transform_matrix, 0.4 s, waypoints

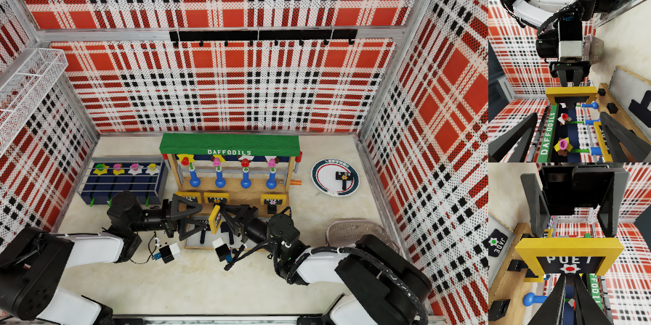R 266 -15 200, 60 80 -2, 2 2 100, 13. L 240 52 205, 6 -100 -1, 0 1 -100, 92. Camera -130 -72 877, 64 1 -77, 0 -100 -1
right matrix: -0.800 0.016 0.600 0.266 0.600 0.016 0.800 -0.015 0.003 1.000 -0.022 0.200; gripper: 0.013
left matrix: -0.998 -0.004 0.056 0.240 -0.056 0.007 -0.998 0.052 0.004 -1.000 -0.007 0.205; gripper: 0.092

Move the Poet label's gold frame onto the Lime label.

right matrix: -0.798 0.018 0.602 0.267 0.602 0.011 0.798 -0.014 0.008 1.000 -0.020 0.202; gripper: 0.000
left matrix: -0.999 -0.015 -0.036 0.236 0.036 -0.005 -0.999 0.016 0.015 -1.000 0.005 0.200; gripper: 0.093
